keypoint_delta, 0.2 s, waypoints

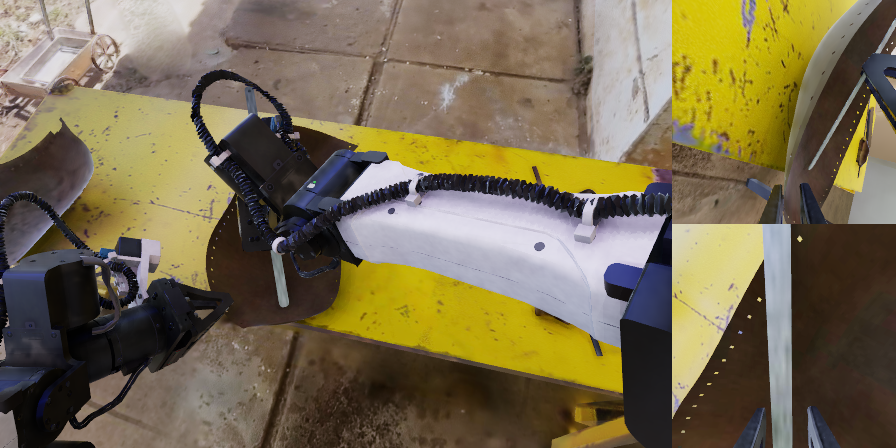R -104 484 314, -33 79 51, 94 23 26, 27. L -166 507 205, 60 59 54, 57 -79 22, 12. Camera 553, -4 85 53, 100 5 0

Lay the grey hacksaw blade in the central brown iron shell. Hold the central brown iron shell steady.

R505477500491496498498501501 L499501500490515498503496502
